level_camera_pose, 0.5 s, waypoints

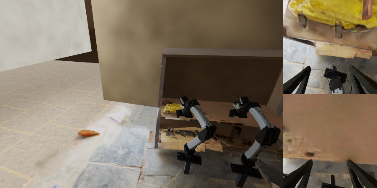R 866 729 1081, 5 81 59, 99 2 -11, 85. L 381 735 1078, -2 86 51, 100 1 1, 92. Camera 1232, 0 42 91, 100 0 0
R716682520505581559599502489085 L595684519498586551600501501092

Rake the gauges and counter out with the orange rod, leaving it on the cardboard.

R693676534501569573600502497080 L581684514483586548595502531092
